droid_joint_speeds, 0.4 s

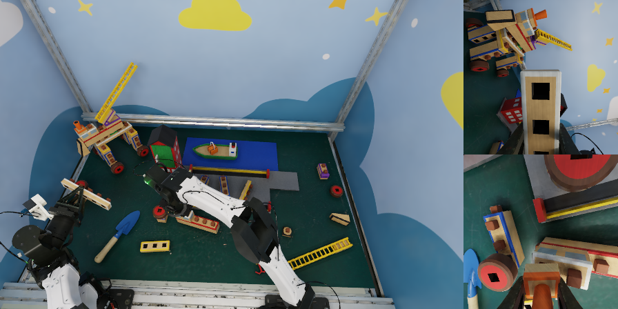R joints 58 128 116 -66 5 72, 277 96 92, 19 13 -97, -25 -95 -17, 30. L joints 45 39 8 35 53 -79, 258 375 217, 99 -13 4, -7 -25 97, 31. Camera -115 -76 901, 62 -1 -78, 3 -100 3

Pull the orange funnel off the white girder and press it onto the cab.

[-0.06, 0.63, 1.11, -0.85, -0.19, -0.05, 1.00, 0.00, 0.00, 0.00, 0.00, 0.00, 0.00, 1.00]
